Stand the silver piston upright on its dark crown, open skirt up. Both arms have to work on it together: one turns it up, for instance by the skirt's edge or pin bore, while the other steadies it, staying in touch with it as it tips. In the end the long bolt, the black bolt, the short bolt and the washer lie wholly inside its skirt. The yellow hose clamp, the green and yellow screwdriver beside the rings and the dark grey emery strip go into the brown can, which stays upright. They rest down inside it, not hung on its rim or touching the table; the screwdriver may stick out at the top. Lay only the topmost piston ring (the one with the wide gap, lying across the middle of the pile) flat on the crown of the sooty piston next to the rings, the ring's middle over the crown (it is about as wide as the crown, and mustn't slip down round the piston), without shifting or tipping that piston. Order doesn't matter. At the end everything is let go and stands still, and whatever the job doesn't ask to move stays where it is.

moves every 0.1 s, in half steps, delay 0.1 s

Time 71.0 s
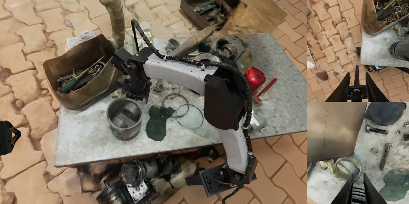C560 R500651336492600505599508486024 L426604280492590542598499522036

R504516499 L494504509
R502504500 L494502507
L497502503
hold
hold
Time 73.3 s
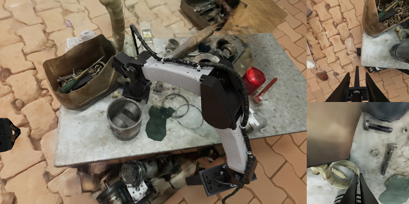C560 R501654336494600504599507486007 L426604282491590542597499523036

R500498502500500500495
R498498502
R498498500
hold
R498498502500500500508
hold
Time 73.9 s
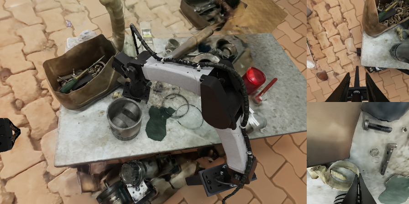C560 R501654336494600503599506486004 L426604282491590542597499523036

R497498503
R497500503
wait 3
R493502496500500500490
R487500493
R486498491
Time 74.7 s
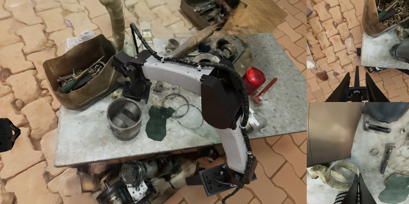C560 R500653336494600504599507486004 L426604282491590542597499523036

R484500486
R491478486
R497456487
R502434492
R506422491
